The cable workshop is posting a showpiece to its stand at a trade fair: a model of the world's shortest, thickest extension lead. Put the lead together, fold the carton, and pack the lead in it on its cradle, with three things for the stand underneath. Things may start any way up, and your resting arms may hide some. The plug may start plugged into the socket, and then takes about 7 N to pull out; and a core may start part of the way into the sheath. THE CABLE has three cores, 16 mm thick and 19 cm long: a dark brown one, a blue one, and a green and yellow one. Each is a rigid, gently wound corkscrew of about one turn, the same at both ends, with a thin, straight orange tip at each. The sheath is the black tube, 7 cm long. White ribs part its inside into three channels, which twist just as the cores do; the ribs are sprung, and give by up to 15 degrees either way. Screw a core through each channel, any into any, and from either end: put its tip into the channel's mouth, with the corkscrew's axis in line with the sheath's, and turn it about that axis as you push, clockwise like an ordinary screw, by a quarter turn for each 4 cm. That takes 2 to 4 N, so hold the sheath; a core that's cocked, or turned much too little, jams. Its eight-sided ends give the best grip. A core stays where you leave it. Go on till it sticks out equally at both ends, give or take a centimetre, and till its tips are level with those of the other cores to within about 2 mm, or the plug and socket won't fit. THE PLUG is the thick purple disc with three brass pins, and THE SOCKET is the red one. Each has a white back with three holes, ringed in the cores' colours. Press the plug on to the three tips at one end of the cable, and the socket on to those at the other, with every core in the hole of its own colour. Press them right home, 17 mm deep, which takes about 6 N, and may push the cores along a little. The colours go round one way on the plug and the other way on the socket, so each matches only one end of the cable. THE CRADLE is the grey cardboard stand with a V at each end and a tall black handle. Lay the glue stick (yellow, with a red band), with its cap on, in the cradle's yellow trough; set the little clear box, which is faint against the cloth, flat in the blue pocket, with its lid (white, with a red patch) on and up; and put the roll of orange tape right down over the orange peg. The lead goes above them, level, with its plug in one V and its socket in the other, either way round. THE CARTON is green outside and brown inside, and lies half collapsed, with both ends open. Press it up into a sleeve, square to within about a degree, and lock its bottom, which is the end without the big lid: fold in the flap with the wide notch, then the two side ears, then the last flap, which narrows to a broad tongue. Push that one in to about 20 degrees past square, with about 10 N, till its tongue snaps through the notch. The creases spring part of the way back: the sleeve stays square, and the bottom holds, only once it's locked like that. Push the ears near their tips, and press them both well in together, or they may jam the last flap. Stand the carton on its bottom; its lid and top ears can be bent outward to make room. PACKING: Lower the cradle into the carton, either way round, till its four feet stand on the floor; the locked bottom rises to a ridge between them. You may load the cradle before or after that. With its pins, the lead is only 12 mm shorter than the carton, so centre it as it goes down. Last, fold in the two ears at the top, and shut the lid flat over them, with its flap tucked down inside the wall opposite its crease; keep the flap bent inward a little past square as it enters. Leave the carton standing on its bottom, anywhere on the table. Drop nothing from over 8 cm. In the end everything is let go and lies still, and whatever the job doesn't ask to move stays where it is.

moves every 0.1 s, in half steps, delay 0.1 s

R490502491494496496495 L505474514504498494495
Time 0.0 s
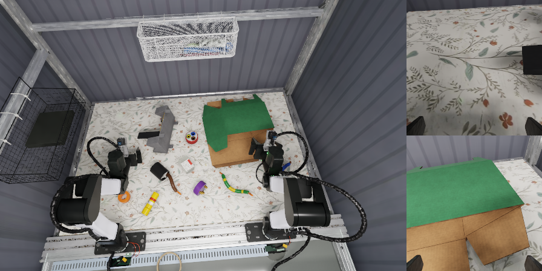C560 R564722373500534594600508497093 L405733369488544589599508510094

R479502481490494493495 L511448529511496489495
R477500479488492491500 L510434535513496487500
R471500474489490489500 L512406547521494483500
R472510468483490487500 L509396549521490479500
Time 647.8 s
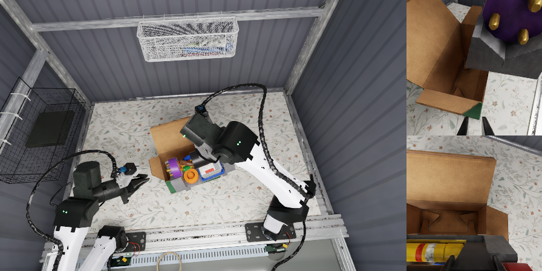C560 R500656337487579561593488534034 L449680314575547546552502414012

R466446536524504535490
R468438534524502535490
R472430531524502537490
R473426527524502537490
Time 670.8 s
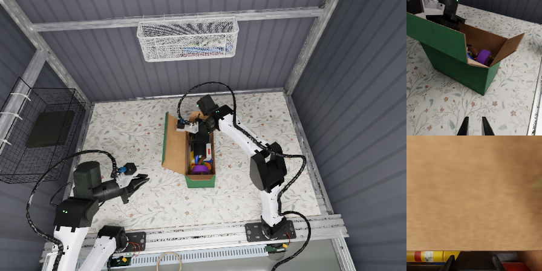C560 R483708366439579501498497600034 L449680314575547546552502414012

R501512482490498497490
R501512482490498497490
R501512482490498497490
R501512482490498497490
R501512482490498497490
R501510482492498498490
R503510484492498498490
R505508488
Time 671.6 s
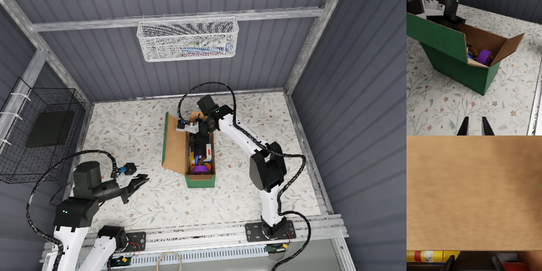C560 R483709366439579499498499600034 L449680314575547546552502414012

R505506490
R505504490
R504504492
R504504492
R504504492
R504504492
R504504492
R504504492
R504504492
R504504492
R504504492
R504504492
R504504492
R504504492
R515526489493502490515
R523550485487504481515
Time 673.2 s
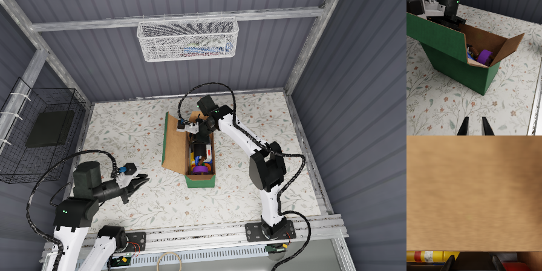C560 R483709365439579499498500600034 L449680314575547546552502414012

R523548485489502481513
R516542495495502486500
R514538497497502488500
R514536497497502488500
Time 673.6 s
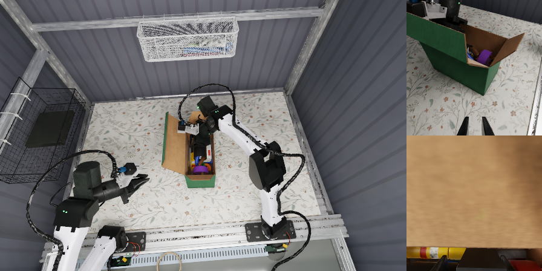C560 R484710364441581496498504600047 L449680314575547546552502414012

R514536497497502488500
R514536497497502488500
R518506503500502492500
R522478509504502494500
R528450507504502496500
R530424504504500498500
R532410508504500500500
R534408508
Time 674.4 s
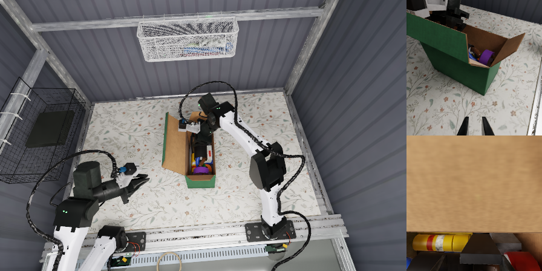C560 R487703363443582494497505600047 L449680314575547546552502414012

R534410508
R532420508
R528436507500500500500
R524450505
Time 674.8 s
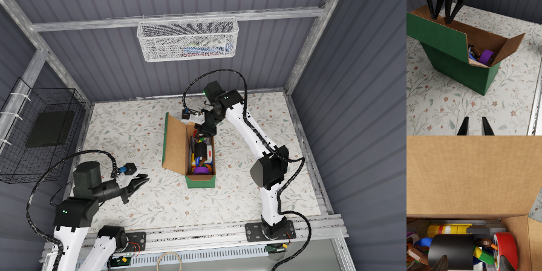C560 R490688364441581496497503600047 L449680314575547546552502414012

R520470503
R516480505
R512490507
R507494510
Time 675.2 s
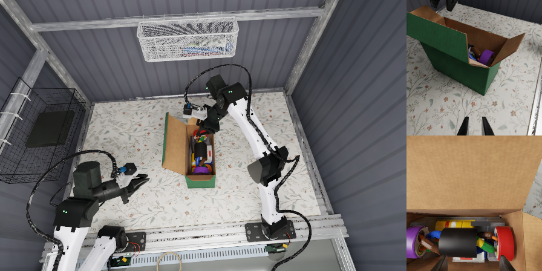C560 R492684362442581493497506600047 L449680314575547546552502414012

R505498514506500500500
R503498518510502501500
R503498520510502501500
R503498520510502503500
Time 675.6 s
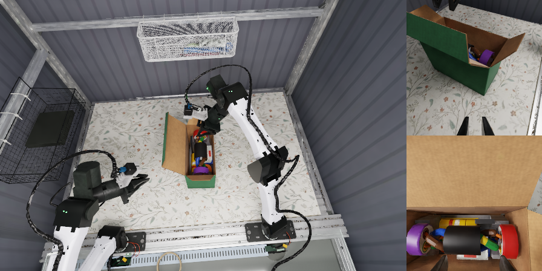C560 R493684362443582492497508600047 L449680314575547546552502414012

R503496522512502503500
R503496522512502503500
R501492522512502503500
R501490522512502503500
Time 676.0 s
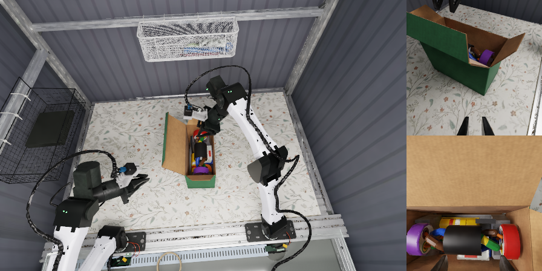C560 R493685362443582491497509600047 L449680314575547546552502414012

R503490522512502503500
R503488522512502503500
R501488520512502503500
R503488522512502503500
R503488522512502503500
R503490522512502503500
R503490520512502503500
R502486540522496509460 L506490500504500504488
R501480558529492516460 L512478499508500506488
R504478578539486520474 L520476499507498512500
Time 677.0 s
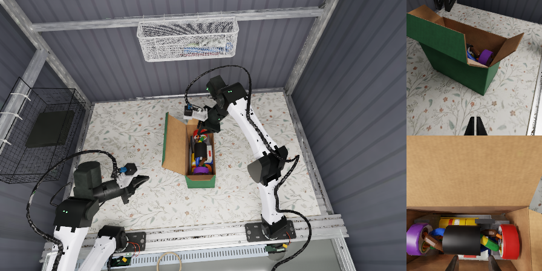C560 R493684363442581492496506600005 L451681312576548544549502413000

R505478590547482524495 L522474503507494516500
R505482592549476525500 L522478505505492520500
R503482592551474525500 L518486507505488522500
R501482592553472525500 L514486509505486524500
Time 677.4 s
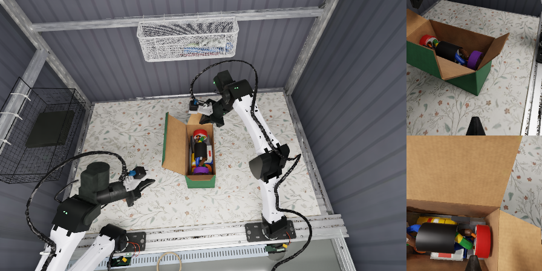C560 R495683373434576499487490599000 L457678309574553541544507411000

R503482588553472525500 L512486507505484524500
R505498586551474525500 L512482509507482524500
R506512584547474524500 L514482509509482526500
R506526584547474524500 L516480507509482528500
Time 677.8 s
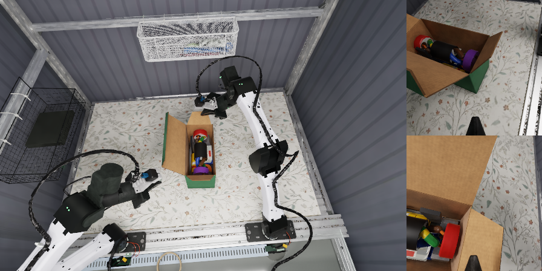C560 R497684384427568504478471593000 L463677307568561541541514410000

R505536586549474525500 L518478509511482529500
R504538580547476522500 L522478509512482531500
R504530578547476522500 L524482507514482533500
R501512566543482520500 L532492508514484539500
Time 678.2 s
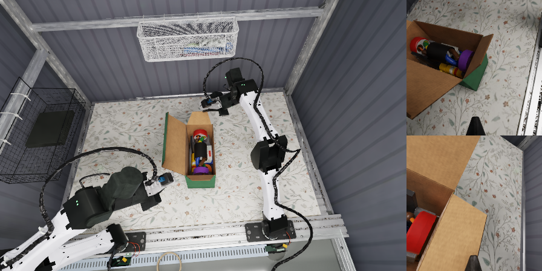C560 R498692393419559504471455585000 L471674304559569541537523410000

R503502558539486516500 L538502508516484543500
R504492546532492510500 L541520512518484547500
R502486532524496507500 L541534512519486549500
R503484526520498505500 L515520517518486533500
